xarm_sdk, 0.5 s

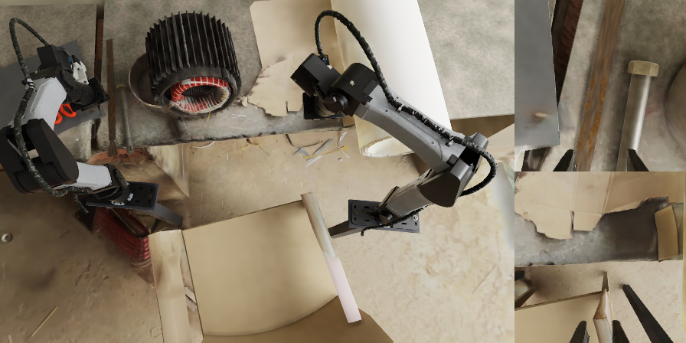R 234 -153 202, 36 4 -93, 15 -99 2, 20. L 274 491 79, 34 0 -94, 43 -89 15, 38. Camera -159 -24 947, 27 2 -96, 8 -100 0
right.set_servo_cartesian([234.3, -152.8, 202.3, 178.8, -21.2, 9.1])
right.set_gripper_position(181)
left.set_servo_cartesian([273.6, 491.0, 78.8, 170.7, -18.0, 28.4])
left.set_gripper_position(349)

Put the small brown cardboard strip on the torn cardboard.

right.set_servo_cartesian([265.1, -189.5, 152.2, 149.9, -17.8, 20.2])
right.set_gripper_position(78)
left.set_servo_cartesian([263.5, 564.5, 98.3, 175.7, -23.1, 39.8])
left.set_gripper_position(541)
